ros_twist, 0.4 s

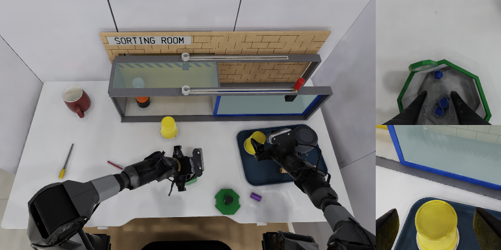R 327 -265 115, 79 30 -54, 36 -93 0, 73. L 239 -4 56, 24 -36 -90, -97 -11 -21, 22. Camera 2 2 868, 45 -1 -89, 0 -100 1

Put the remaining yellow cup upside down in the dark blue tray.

right_twist: {linear: {x: 0.131, y: 0.154, z: 0.024}, angular: {x: -0.11, y: 0.14, z: -0.03}}
right_gripper: {position: 0.072}
left_twist: {linear: {x: 0.001, y: 0.004, z: 0.101}, angular: {x: -0.02, y: -0.01, z: 0.02}}
left_gripper: {position: 0.022}
